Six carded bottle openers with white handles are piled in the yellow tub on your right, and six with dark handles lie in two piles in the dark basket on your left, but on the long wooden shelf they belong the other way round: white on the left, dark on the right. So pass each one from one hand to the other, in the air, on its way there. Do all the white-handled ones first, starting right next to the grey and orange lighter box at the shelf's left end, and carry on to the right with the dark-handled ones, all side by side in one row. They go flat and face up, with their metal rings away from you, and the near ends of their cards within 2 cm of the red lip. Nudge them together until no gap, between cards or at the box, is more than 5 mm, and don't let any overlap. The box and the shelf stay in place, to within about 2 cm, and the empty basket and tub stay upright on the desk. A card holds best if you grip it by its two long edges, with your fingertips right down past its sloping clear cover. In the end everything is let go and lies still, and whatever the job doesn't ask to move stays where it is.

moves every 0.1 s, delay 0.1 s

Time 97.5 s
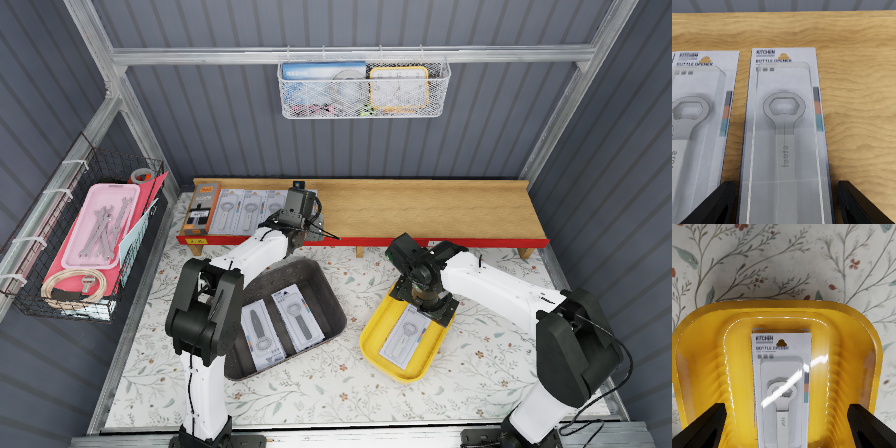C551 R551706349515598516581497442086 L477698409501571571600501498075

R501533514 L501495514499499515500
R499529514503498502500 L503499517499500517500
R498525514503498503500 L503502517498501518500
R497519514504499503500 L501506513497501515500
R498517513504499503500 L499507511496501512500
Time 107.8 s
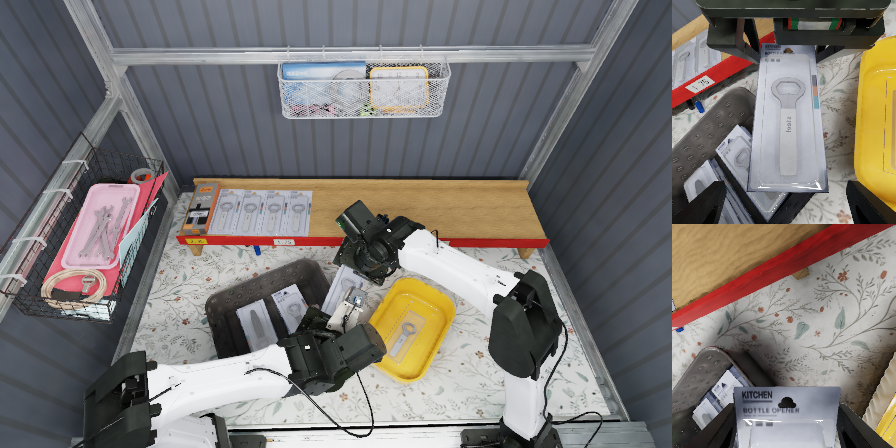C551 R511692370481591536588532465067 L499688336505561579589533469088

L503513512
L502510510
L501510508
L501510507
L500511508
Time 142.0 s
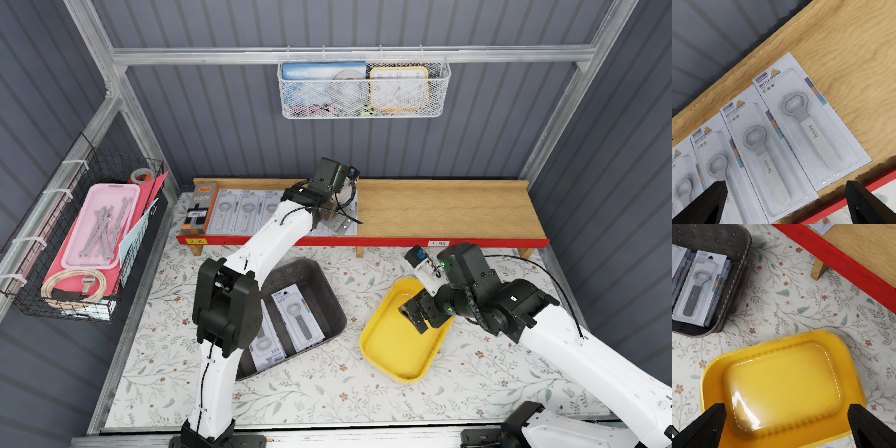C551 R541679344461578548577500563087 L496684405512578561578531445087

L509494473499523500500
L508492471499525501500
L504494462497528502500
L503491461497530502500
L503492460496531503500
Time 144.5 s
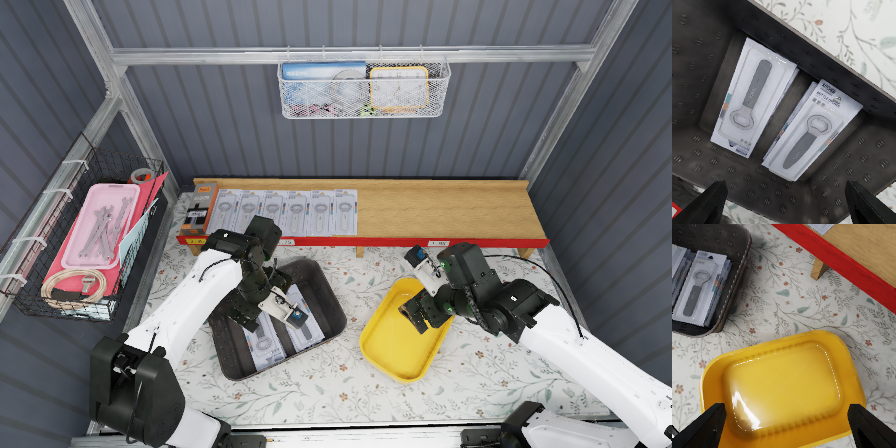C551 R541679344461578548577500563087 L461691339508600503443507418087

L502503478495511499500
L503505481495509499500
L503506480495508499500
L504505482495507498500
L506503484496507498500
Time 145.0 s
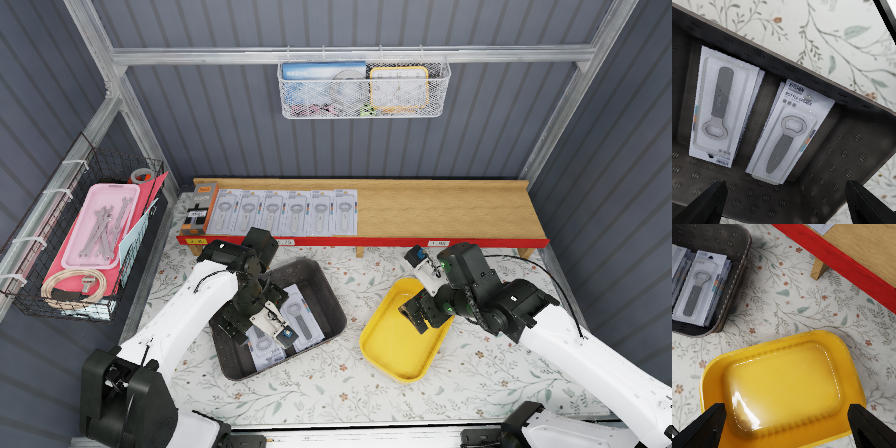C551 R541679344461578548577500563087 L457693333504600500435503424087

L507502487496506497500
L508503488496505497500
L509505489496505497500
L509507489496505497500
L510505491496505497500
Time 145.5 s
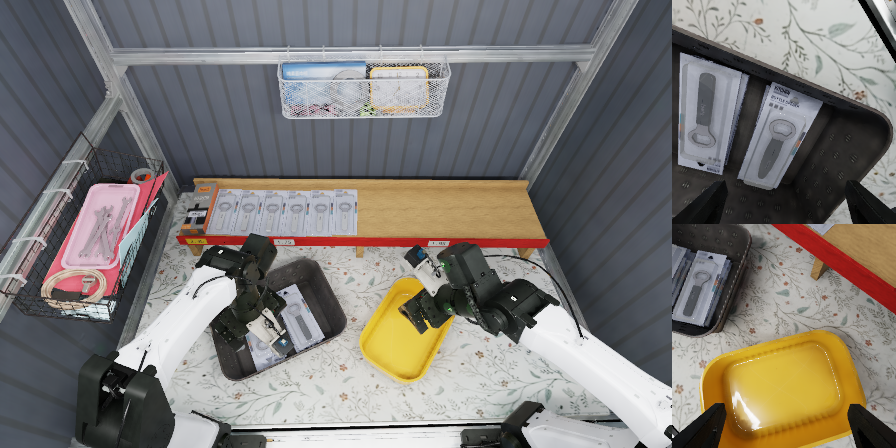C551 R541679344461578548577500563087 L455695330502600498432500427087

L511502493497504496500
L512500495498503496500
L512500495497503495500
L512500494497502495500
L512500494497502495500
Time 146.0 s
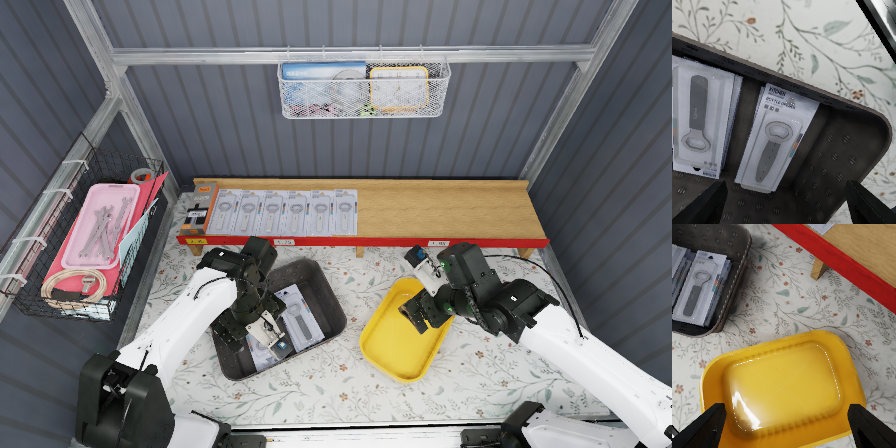C551 R541679344461578548577500563087 L455696330501600498430499428087

L511500494497502496500
L510500495498501496500
L507500496498501497500
L503500497
L501500498
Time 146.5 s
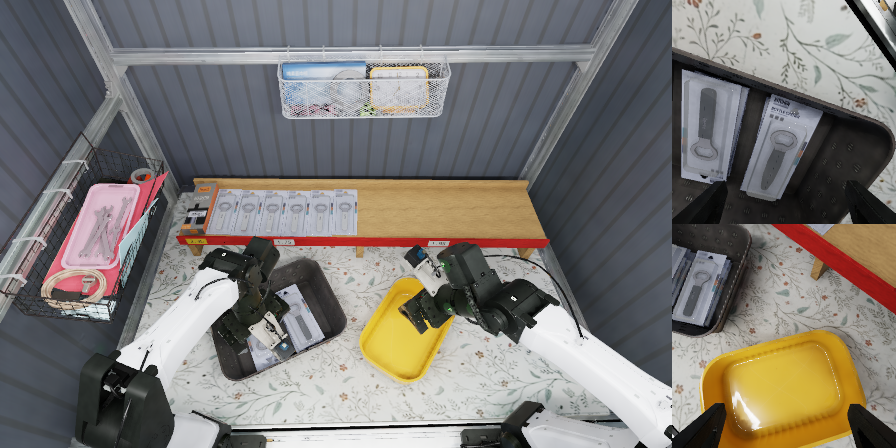C551 R541679344461578548577500563087 L457696329505600497429501429087

hold
hold
hold
hold
hold
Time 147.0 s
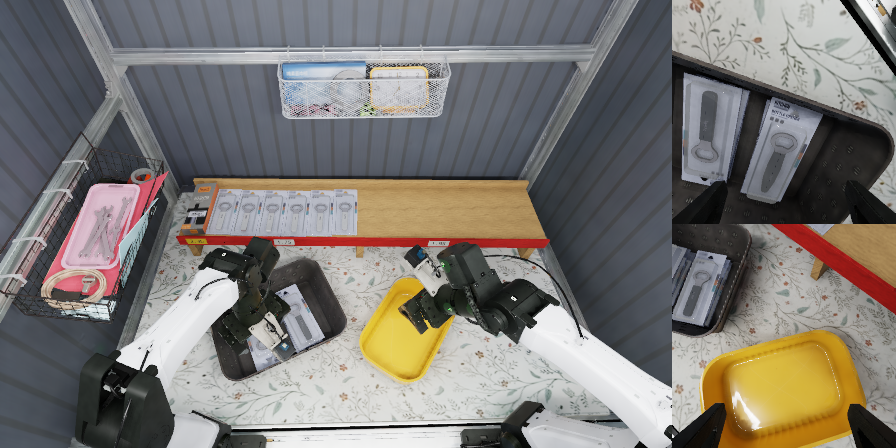C551 R541679344461578548577500563087 L458696328505600496429501429087

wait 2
L500503500501501502500
L500506500502502502500
L500511500505505504500
L499514502508507506500
L499516505513511508500
L499517509516514509500
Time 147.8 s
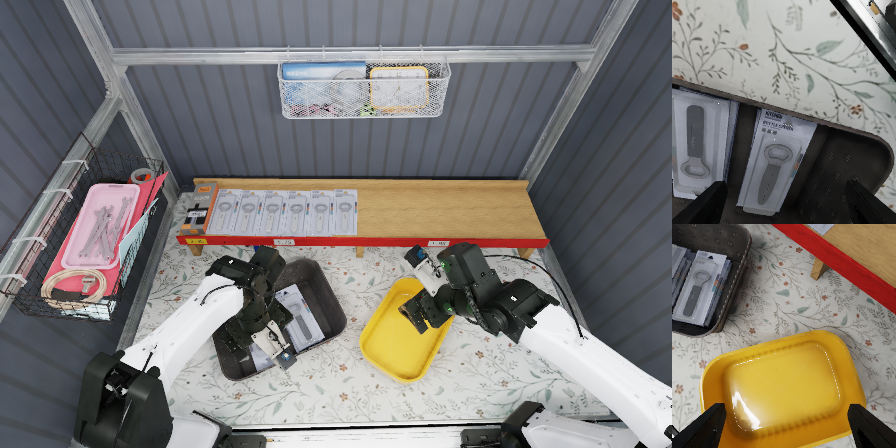C551 R541679344461578548577500563087 L458700326501600496425498434087

L498519511518515509500
L498520513519516510500
L499521514517512507500
L500520516515508505500
L500514517512504502500
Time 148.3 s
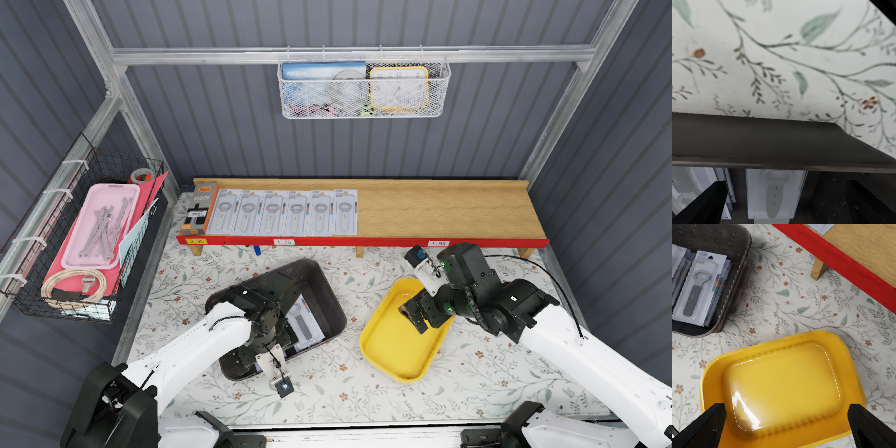C551 R541679344461578548577500563087 L458709323491599509414497449087

L502511516510502501500
L503510514508502500500
L502509511506501500500
L501509509504501500500
L501509509504501500500
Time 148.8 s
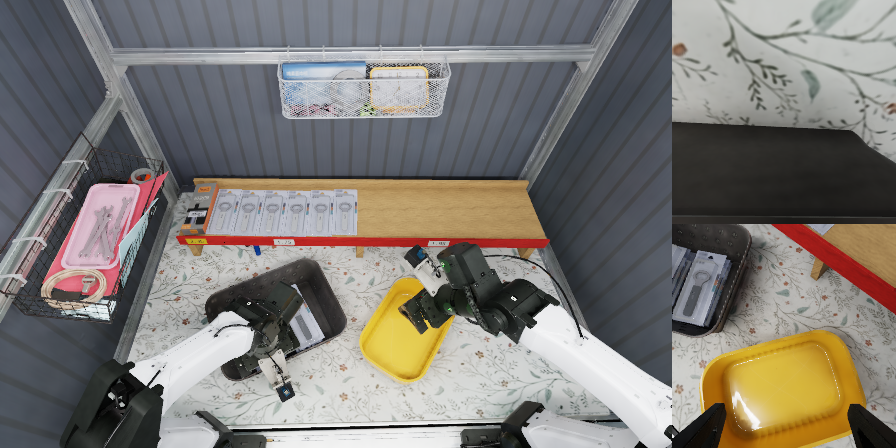C551 R541679344461578548577500563087 L458714325491598515413499451087

L501510508503501500500
L500509507503501501500
L500508507503501501500
L500508507503501500500
L500507506503501500500
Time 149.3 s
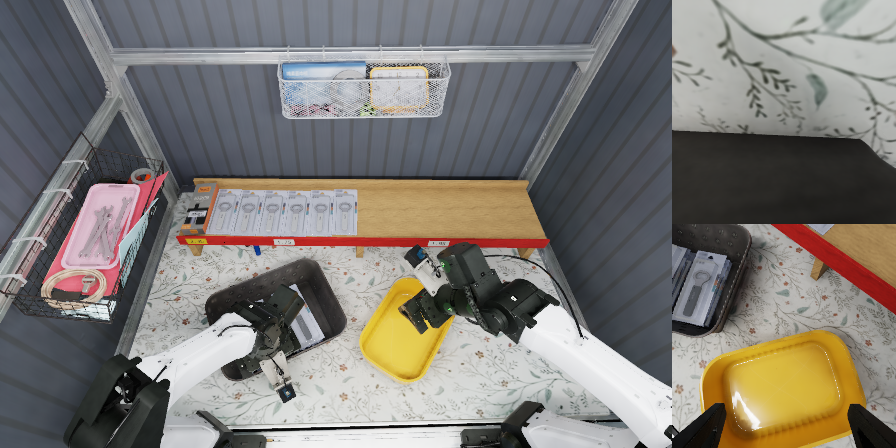C551 R541679344461578548577500563087 L458717326490598516413500451087

L500505505
L500504505
L500503504
L500503504
L500503504
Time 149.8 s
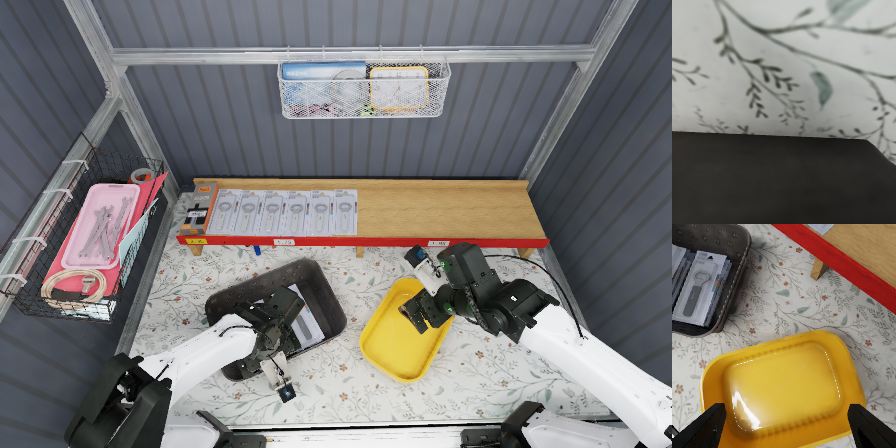C551 R541679344461578548577500563087 L458718326490598518413500451087

L500502503
L499501502
hold
hold
hold
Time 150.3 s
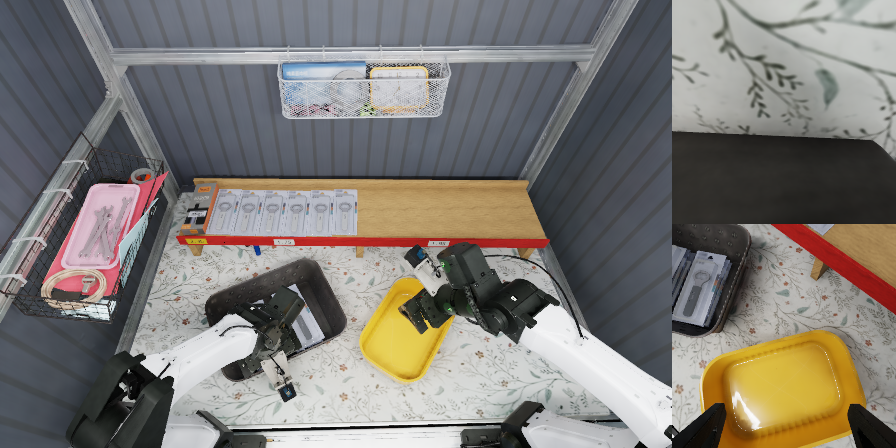C551 R541679344461578548577500563087 L458718327490598519413501451087

L499500501500500500467
L499500500500500500467
L499500501500500500481
L500500501500500500487
L500500501500500500487
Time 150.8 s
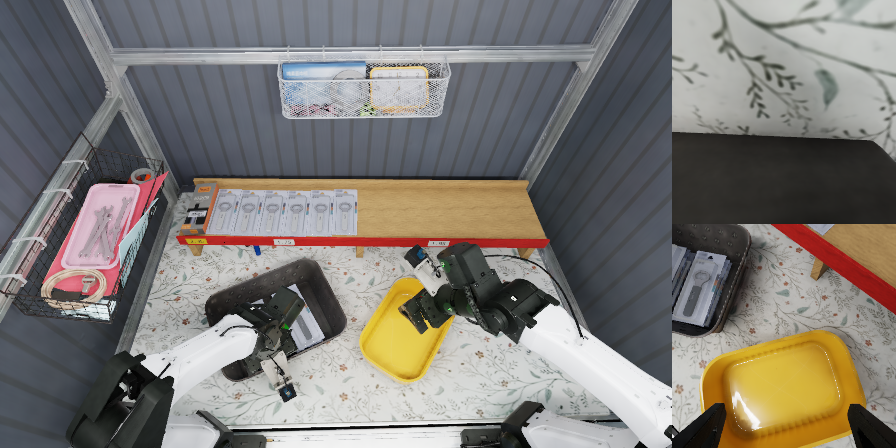C551 R541679344461578548577500563087 L458719327490598519413500451068

L500500501500500500487
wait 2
L500496501
L500493501
L500479501
L500466500
L501453502501497499490
L500447500501493498490
L498461496499493499490
L498471494498487498490
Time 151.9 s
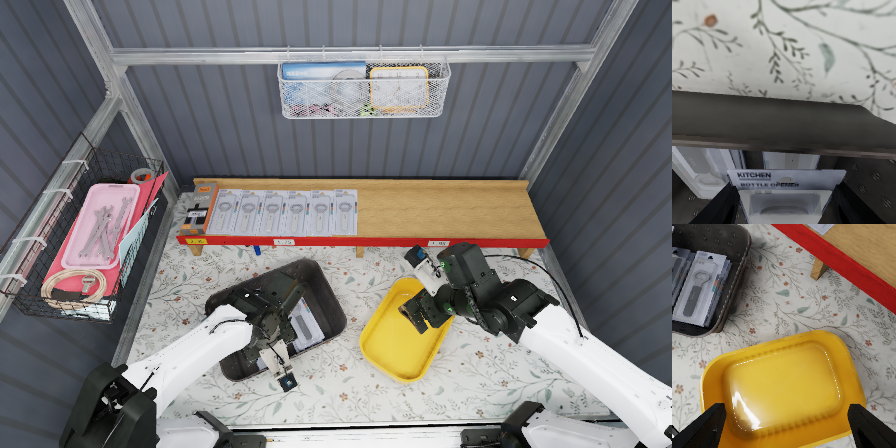C551 R541679344461578548577500563087 L459706329491598520414503449068

L498478495497482498490
L502477500498476496490
L506477505499473494490
L507481505499472494490
L508484505498471494490
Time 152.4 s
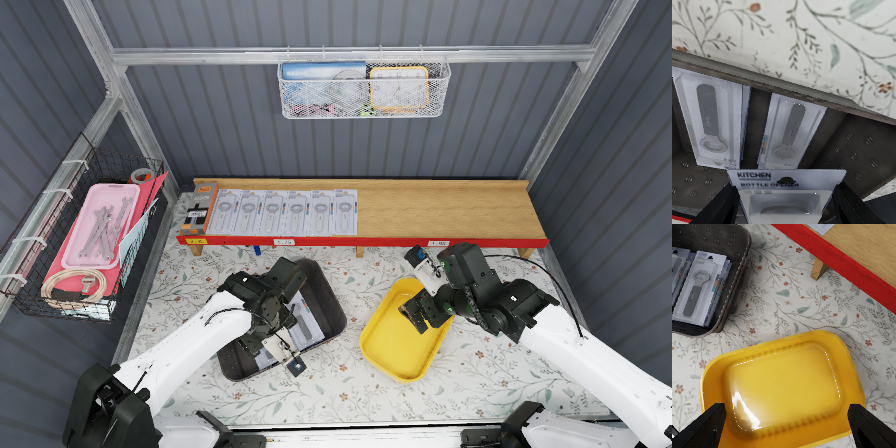C551 R541679344461578548577500563087 L460698330490598517427504432068

L508485506498470494490
L509486508499470493490
L509487509499470493490
L508488509499470493490
L509489510499469493490
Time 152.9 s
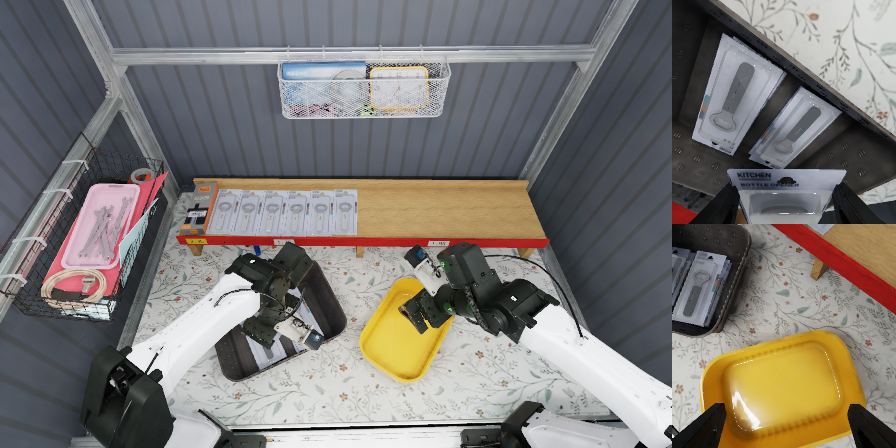C551 R541679344461578548577500563087 L464694333491599513454507412068

L509490510499469493490
L509491510500469493490
L509491510500469493490
L510491511500469493490
L510491512500469493490
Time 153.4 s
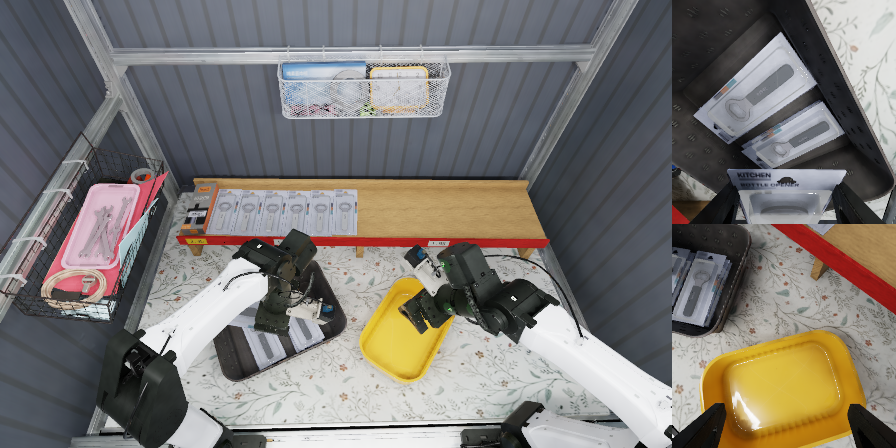C551 R541679344461578548577500563087 L468692337493599510487509401068

L510492512500469493490
L510493511499470493490
L510493512499470492490
L510493512500469492490
L510493512500469492490
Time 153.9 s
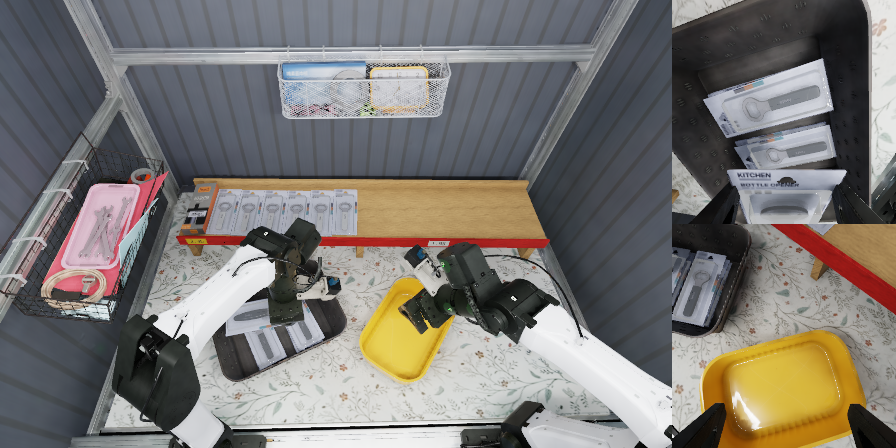C551 R541679344461578548577500563087 L472691342496600507521508403068

L510493512500469493490
L511493514500469493490
L510493514500469493490
L510493514500469493490
L510493514500470493490
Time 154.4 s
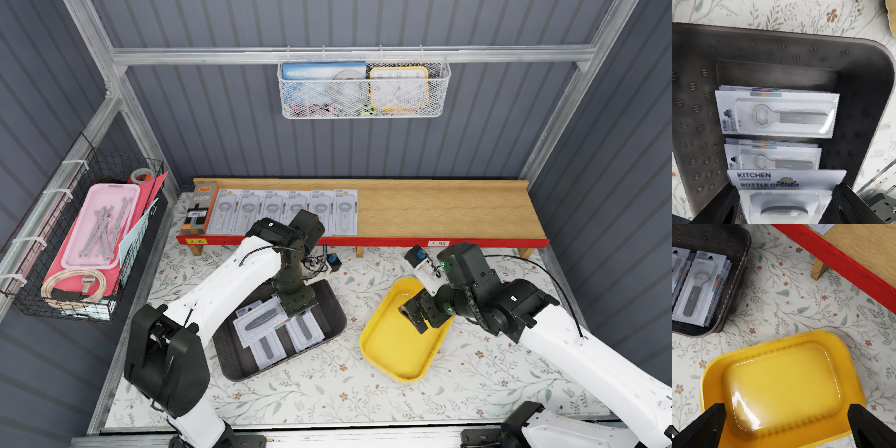C551 R541679344461578548577500563087 L476691346500600506553506415068

L510493514500470492490
L510493514500469492490
L511493515500469492490
L512492517501469493490
R499501500 L512493518501469493490
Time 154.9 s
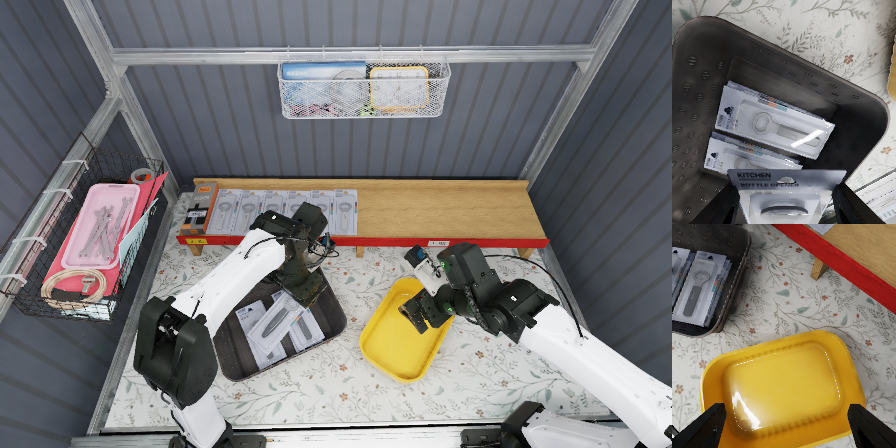C551 R541679344461578548577500563087 L479690350504600506579501438068

R498501499 L512493518501469493490
R488504494 L512493518501470492490
R480507490 L513493519502470492490
R470510486503502500500 L513493519502471493490
R467513487507506501500 L513492519502471493490
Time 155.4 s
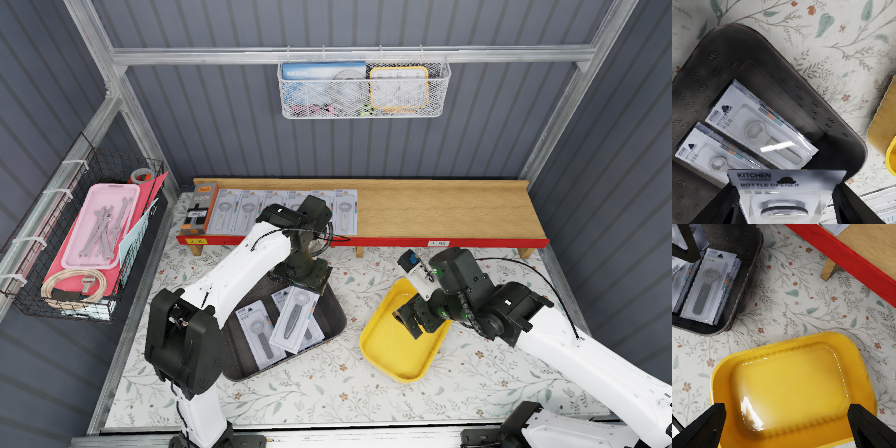C551 R536679341459578547575500566087 L483689354506600507595496468068

R475513491508508501500 L511493516502477494490
R478514496513513503500 L511493516502477493490
R477511499519516505500 L512493518502475493490
R473511499523517506500 L515492521502473493490
R474507503525519507500 L516492522502472493490
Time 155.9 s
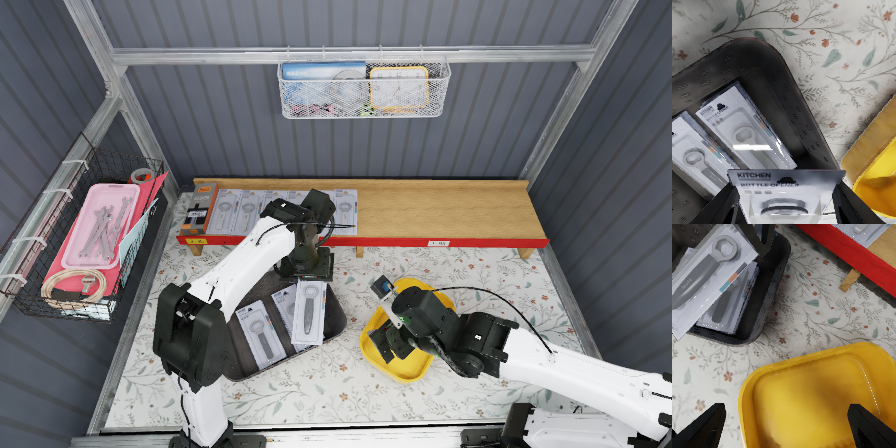C551 R523685333460572557577492564087 L486689359509599509600492497068

R485500510520518507500 L512493517502479494490
R489497512519517508500 L512493515502480495490
R491496512517515508500 L512493514502482495490
R491501508515512506500 L513493514502483495490
R493504507512510504500 L512494512502485496490
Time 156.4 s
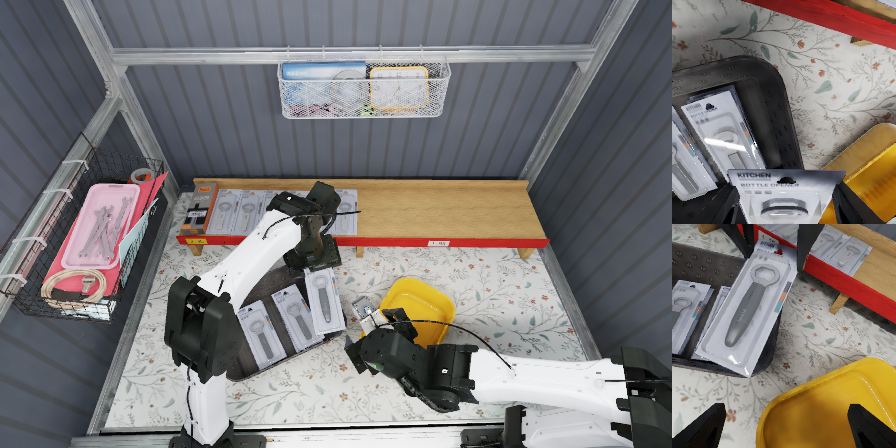C551 R514687332466556576584483551087 L490688365510599512597487523068

R496502509511509504500 L510494511502487496490
R497501508509508504500 L510494510502489496490
R498503507508507503500 L508494510502491497490
R499504507507506502500 L508495509502493497490
R500505508506506501500 L508495509502494498490
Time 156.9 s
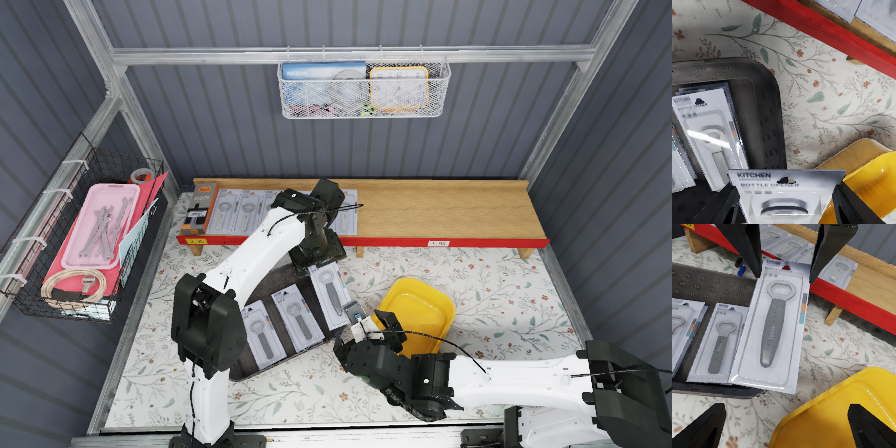C551 R510687333469547583588481544087 L492688367511598513592485536068

R501505508506505501500 L507495507502495498490
R503505506505504500500 L506495506502496498490
R504503504504503500500 L505495505502497499490
R506504503503503499500 L504495504
R507505502502502499500 L504495504
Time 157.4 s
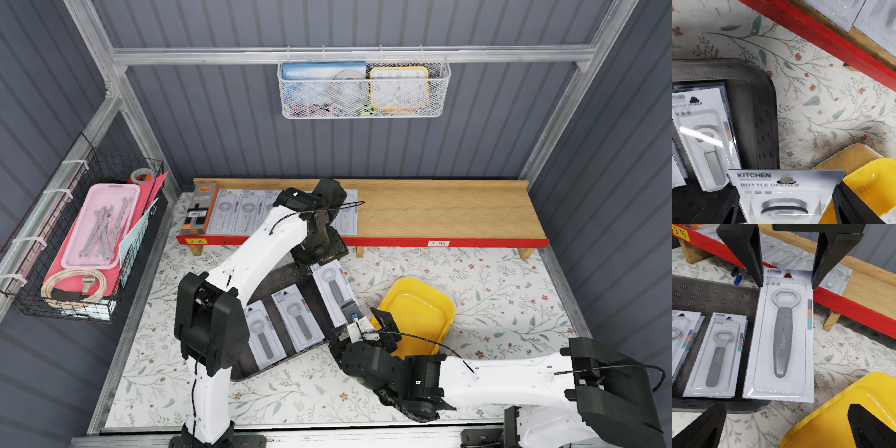C551 R508688335470543585590481540087 L493688368512598514590484540068

R507506502502502498500 L504495504
R507506502502502498500 L503496504
R506505502501502498500 L501498503
R503502502
R502501501
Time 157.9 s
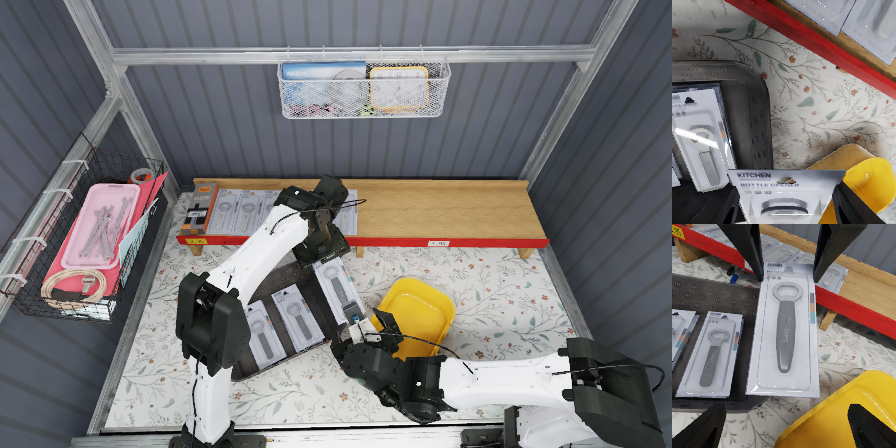C551 R510689335472542586590480539087 L494686369513598516590482541068

hold
hold
hold
R497503505499501501500
R494504509498502501500
R491506515497502502500
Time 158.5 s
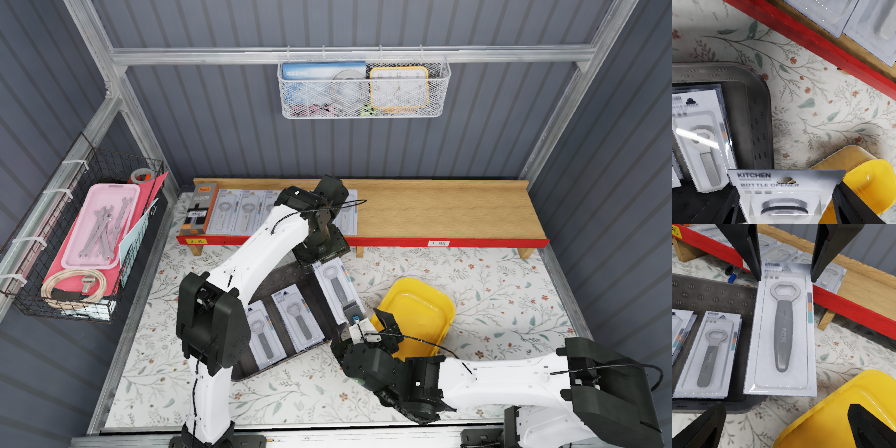C551 R510690336473542587590479538087 L494687369512598516590483541068

R488503519496503504500
R485497517497502507500
R484495514497500507500
R486495512498499507500
R487495511498499506500
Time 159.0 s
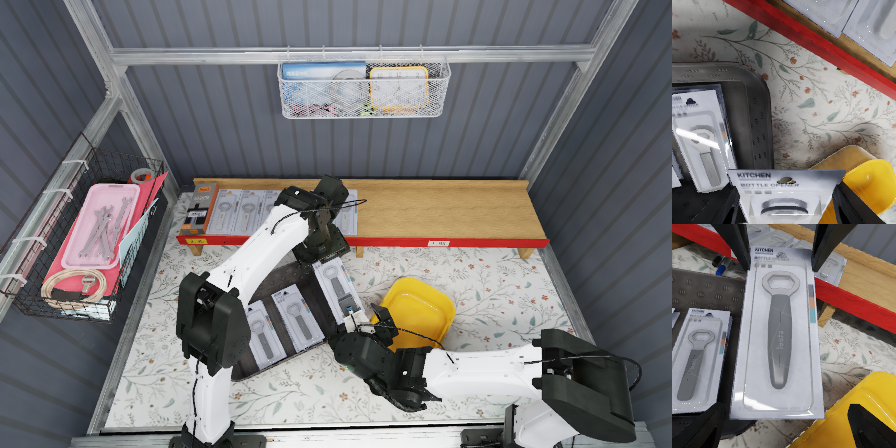C551 R509694341477545587591478535087 L494686369512598516590482541068

R487495510499498505500
R486494509499498505500
R487494510499498504500
R487494511500498504500
R488493508500498504500
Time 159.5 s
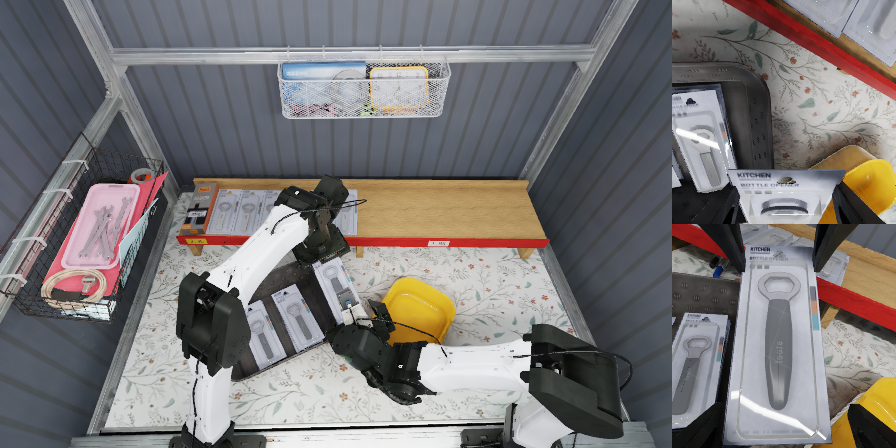C551 R508695345478545586592480534087 L494686369512598516590482541068

R489493505500498504500
R490492503500498504500
R490492503500498504500
R491492503499498503500
R491493502499498503500
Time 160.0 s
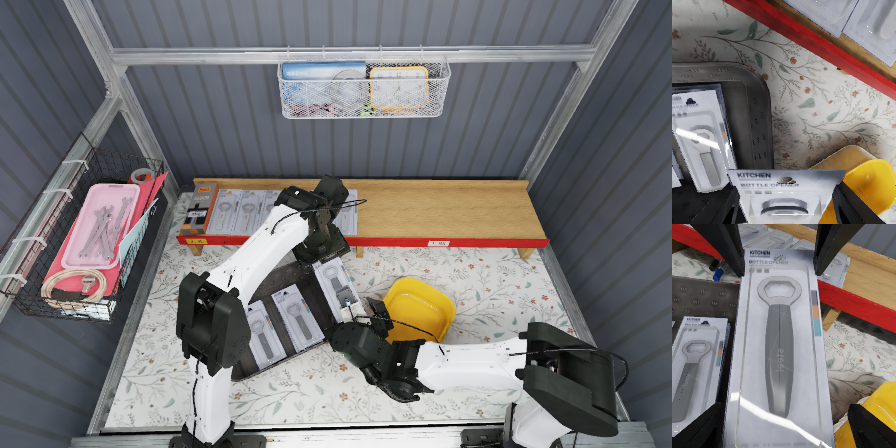C551 R507695346477545586592481534087 L494686369512598516590482541068

R493494502499498502500
R496498501
hold
hold
hold
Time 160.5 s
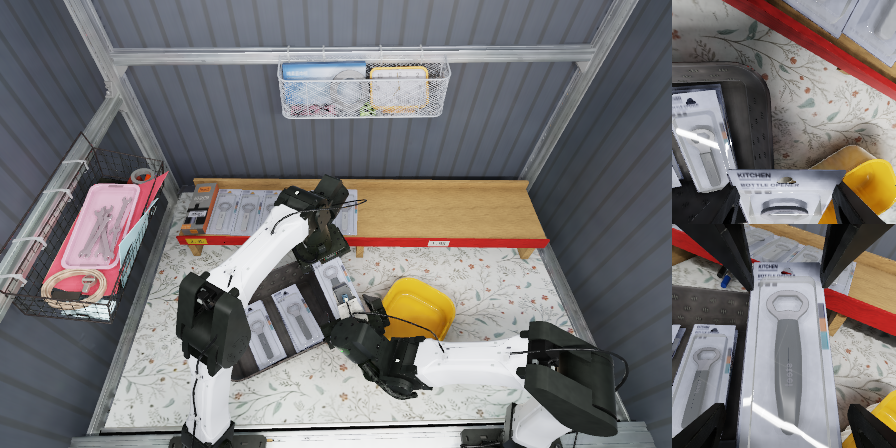C551 R505693346474544586592484536087 L494686369512598516590482541068

hold
R502501499
R501502500
R501502501501500500500
R500503502503500500500
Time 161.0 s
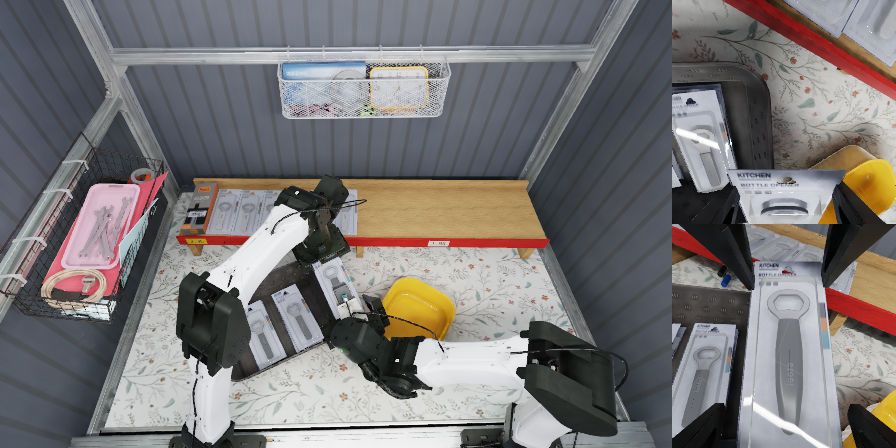C551 R505693346474545586592484536087 L494686369512598516590482541068

R500504503504501501500
R500504504505501502500
R502505504505501502500
R504504503505502501500
R504502503504502501500
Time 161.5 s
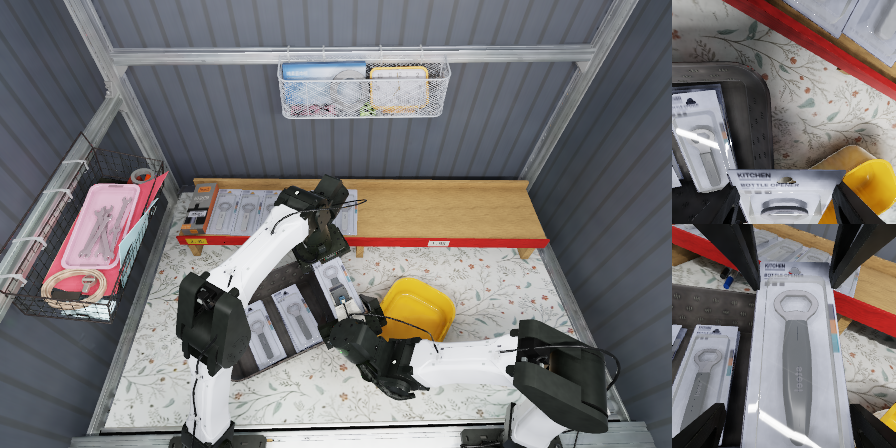C551 R503695347473542586591483537087 L494686369512598516590482541068

R504501502503502501500
R505501502503502501500
R506502501502502501500
R507503501
R507503500
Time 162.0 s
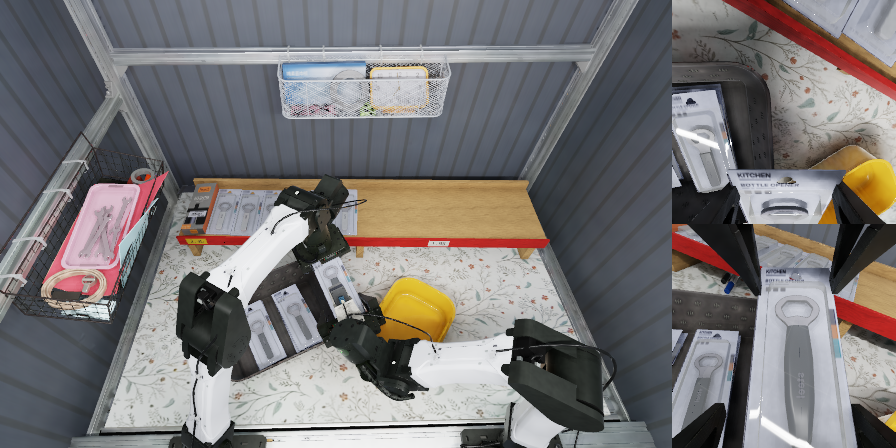C551 R503694348472540587591484537087 L494686369512598516590482541068

R507503500
R506502500
R503500500
R501498501
hold
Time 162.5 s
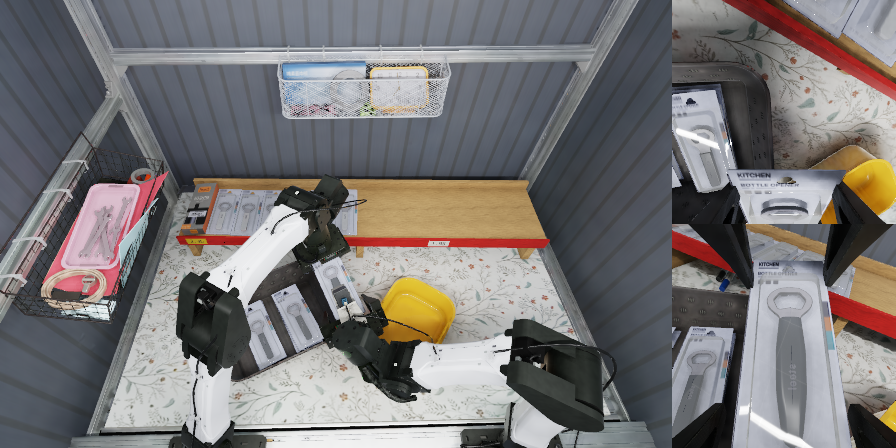C551 R504696348474540588592483535087 L494686369512598516590482541068

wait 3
R500499499
R501499499500501499500
R501498498
R501498498
R500498498
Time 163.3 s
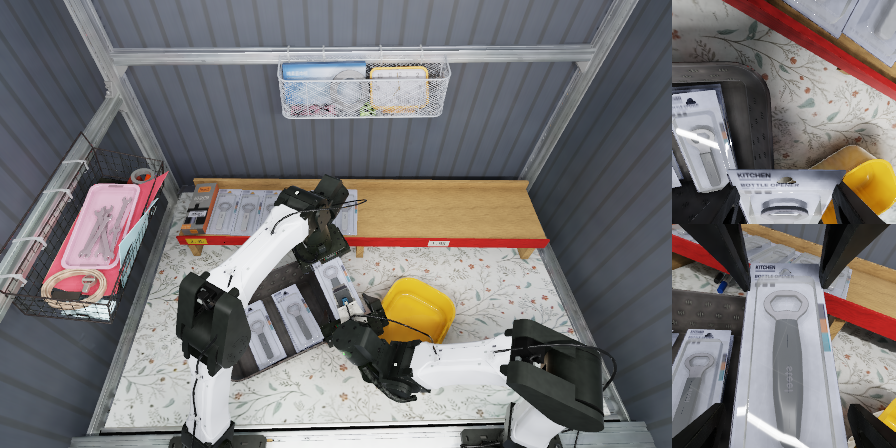C551 R505695348475539589592482534087 L494686369512598516590482541068

R499498498
R499498498
R498497498
R499497499
R498496499
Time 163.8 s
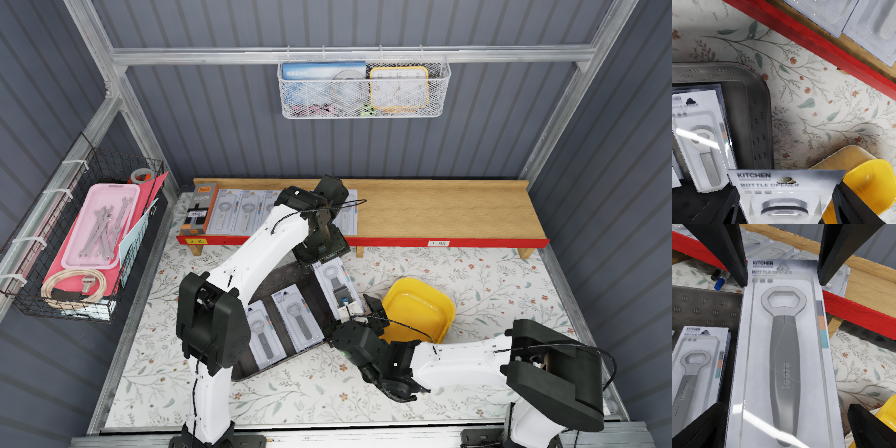C551 R505696348476540589592481534087 L494686370512598516590482541068

R498495500
R497494500
R497494500
R498495500
R499497499
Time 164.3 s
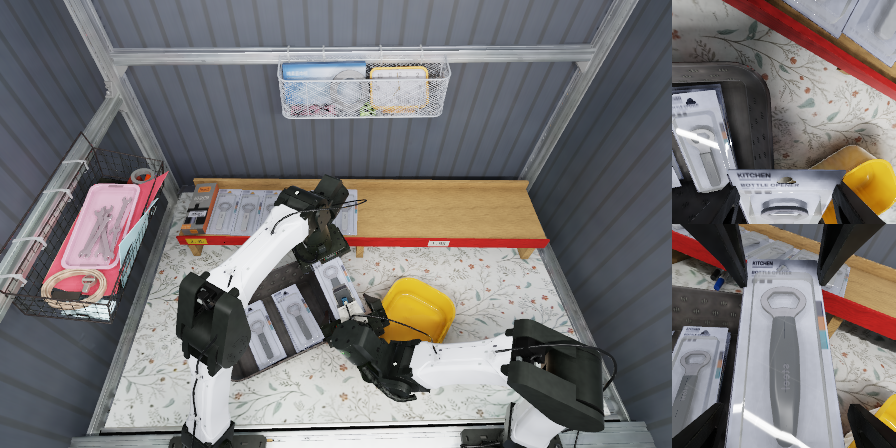C551 R505695348476540589592481534087 L494686370512598516590482541067

hold
hold
hold
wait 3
R500501500499501500467
R500501500499501500467
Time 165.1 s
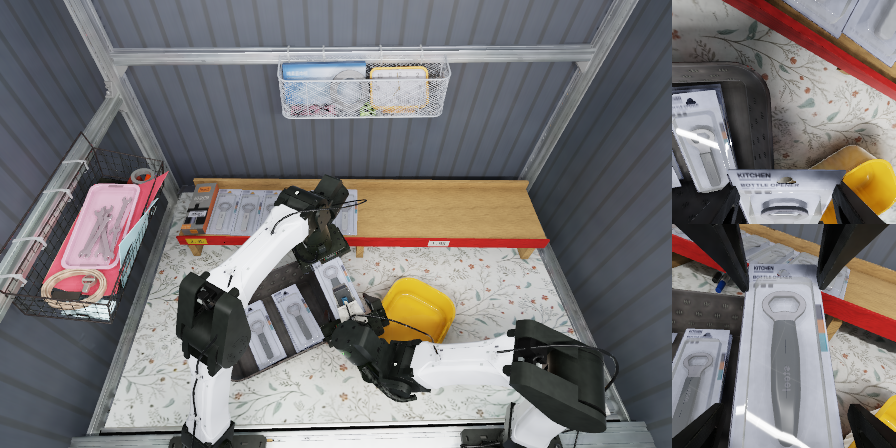C551 R505695348475539589592482534080 L494686370512598516590482541067

R500501500499500499481
R500501501500500499487
R500500501500500499487
R500500501500500500487
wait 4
L500499500500500500517
L500499500500500500517
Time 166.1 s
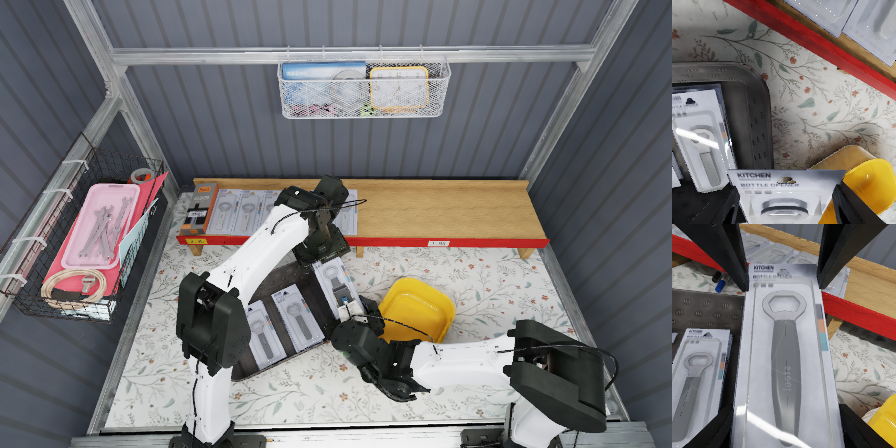C551 R505695348476540588593482533068 L494686369512598516590482541069

L500495498500500500513
L499493496
R502499503 L499489493
R504498505499501500490 L498486491
R511496513497502501490 L497486489
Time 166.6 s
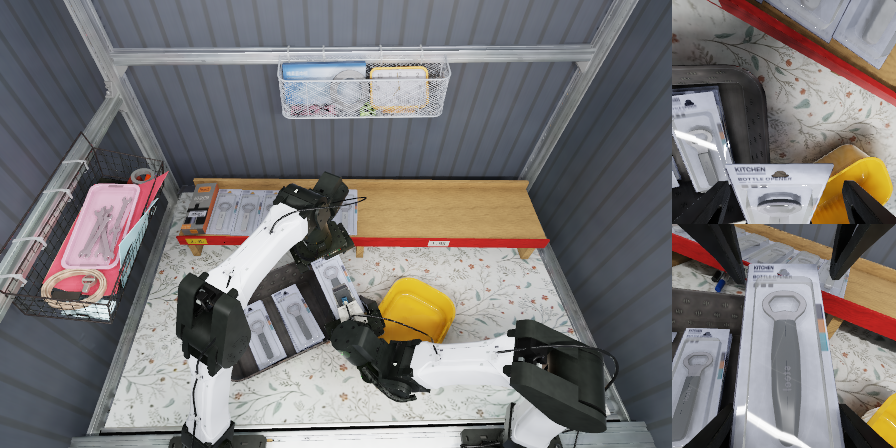C551 R505695348476540588593482533068 L494684370513598517589481540083

R519493522496504501490 L496488488
R526489530494506503490 L493493488499500502500
R527487531493506503490 L490495488
R519491522494504503490 L490495489
R517494522493504503490 L486498489500499503500
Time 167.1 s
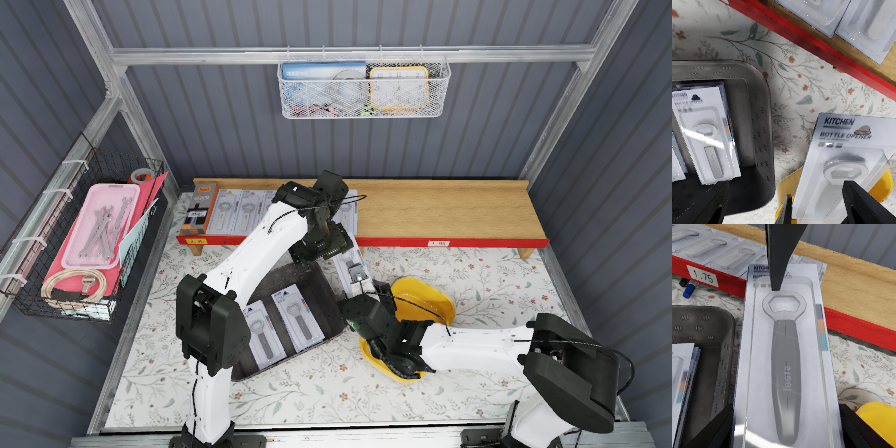C551 R514691358483544588595485526068 L493683368512598516590483541083

R518496524491505503490 L482501490501498504500
R514496520492504503490 L484502492501498504500
R516495525492506503490 L480505492502498505500
R516497525490506503490 L477507494503497505500
R512500520491504502490 L479505495503497505500
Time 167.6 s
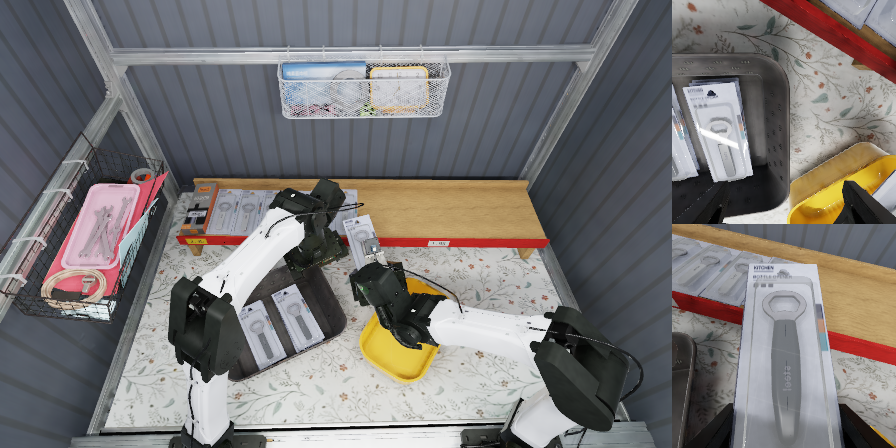C551 R521687369489549586598489518068 L490686365507599514590487541083

R513503525490506502490 L475508496503497506500
R512510527488506501490 L472511497504496507500
R507513521489504500490 L474510496503496507500
R510509525489506501490 L474510497504496507500
R509508527488506501490 L474509499505497507500
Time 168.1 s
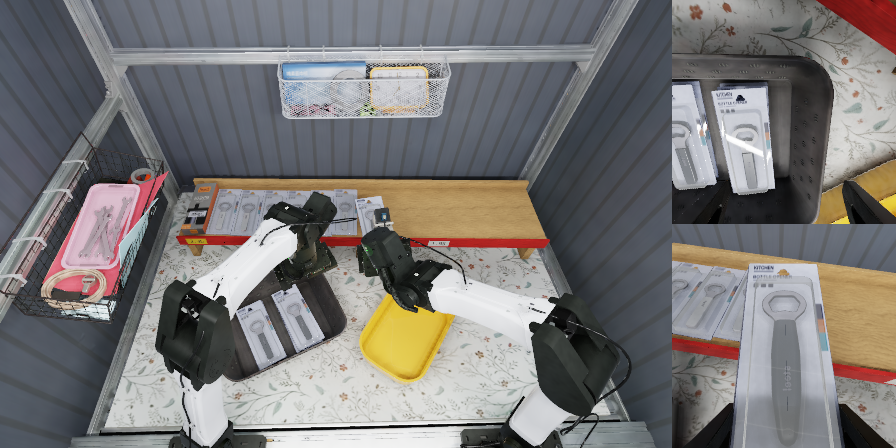C551 R526683381495555583599495510068 L482692363499599515589494544083

R505508524490505501490 L477507497504497506500
R507509526490505501490 L477506498503497506500
R506512521489504500490 L480504499504498505500
R503511523490504500490 L480505497503498504500
R504512515492503500490 L483502497502498503500
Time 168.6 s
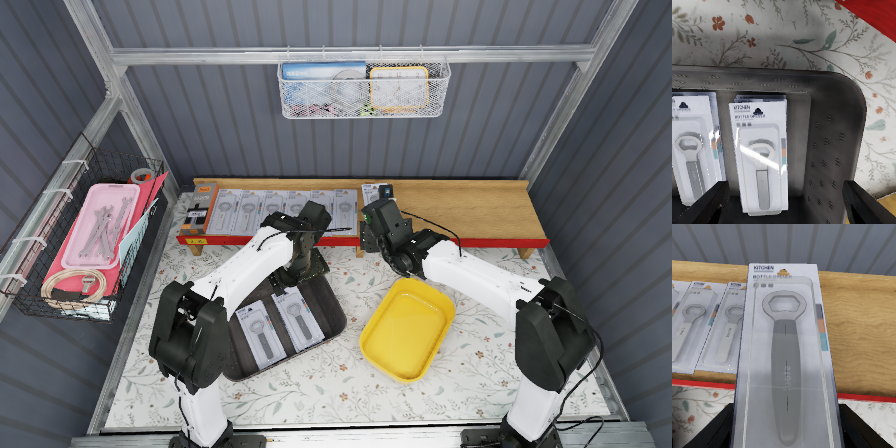C551 R528679393499561579600498503068 L476698363493598517588499547083

R504514511492503500490 L486500498502499503500
R503514509492502500490 L488499498502499503500
R501512512493502500490 L487501496502500503500
R502512511494502500490 L487500495502500503500
R503513509494502500490 L487499496
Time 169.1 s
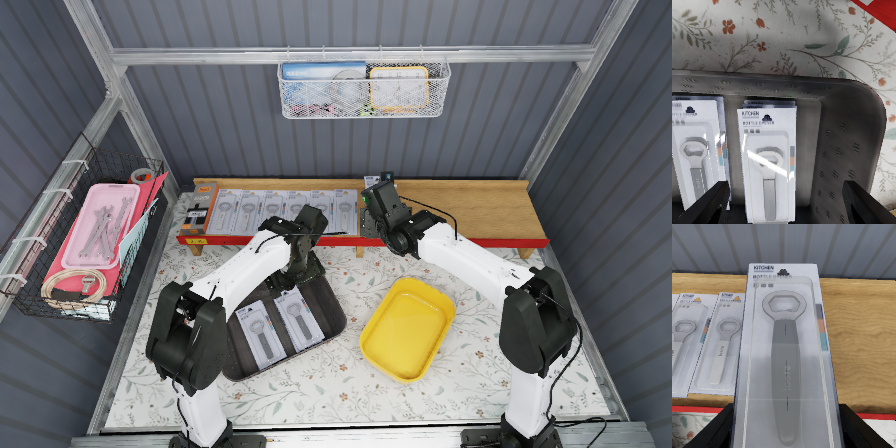C551 R529678399502565576600499499068 L474700363490598518588500548083

R502514506495502500490 L489497497
R502514507495502500490 L489498497
R501514507495501500490 L488499496
R501512509496501500490 L488499496501499502500
R502513507496501500490 L489498496
